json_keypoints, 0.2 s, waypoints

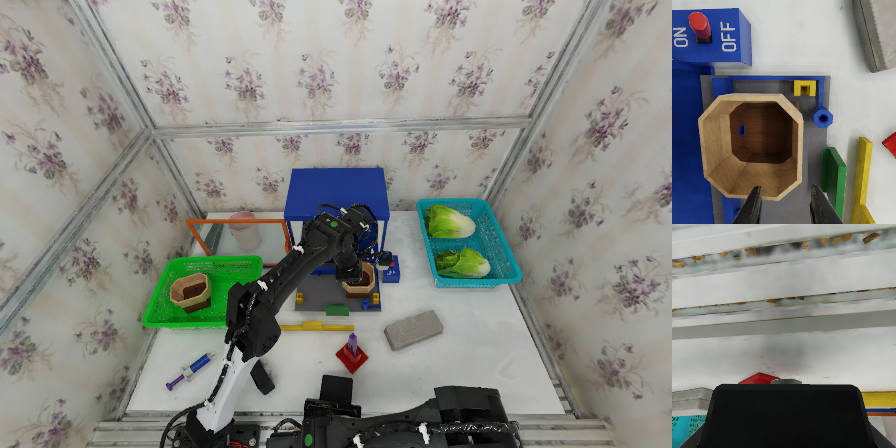R 61 22 70, 51 -6 -86, 12 99 0, 76. L 369 -36 145, 7 -26 -96, -100 1 -8, 33. Camera -60 -4 860, 66 2 -75, 0 -100 -3
{"right": {"points": [-0.2, 29.4, 173.2, 55.2, -25.6, 70.1, 66.6, 70.1, 70.3]}, "left": {"points": [359.9, -5.2, 260.3, 342.5, -36.2, 142.7, 395.3, -36.8, 147.0]}}

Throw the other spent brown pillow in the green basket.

{"right": {"points": [0.0, 29.4, 173.3, 55.8, -20.5, 70.2, 66.0, 64.9, 70.2]}, "left": {"points": [361.2, -15.1, 245.5, 334.7, -38.8, 127.8, 388.3, -39.2, 128.1]}}
